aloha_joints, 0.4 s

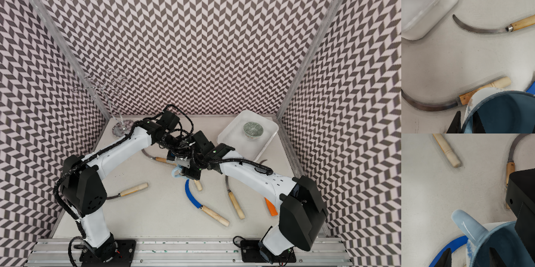R joints 43 94 74 -37 -21 -34, 265 23 175, 12 61 -78, 99 -13 5, 34. L joints -31 111 97 -53 31 52, 340 -2 173, 1 -61 -79, -100 -1 0, 11. Camera -42 -58 798, 63 1 -78, 0 -100 -1
[-0.546, 1.934, 1.691, -0.932, 0.535, 0.903, 0.11, 0.753, 1.638, 1.299, -0.642, -0.365, -0.594, 0.36]

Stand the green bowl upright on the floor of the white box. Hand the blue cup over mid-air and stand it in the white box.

[-0.546, 1.934, 1.691, -0.932, 0.535, 0.903, 0.00, 0.754, 1.640, 1.300, -0.642, -0.367, -0.599, 0.35]
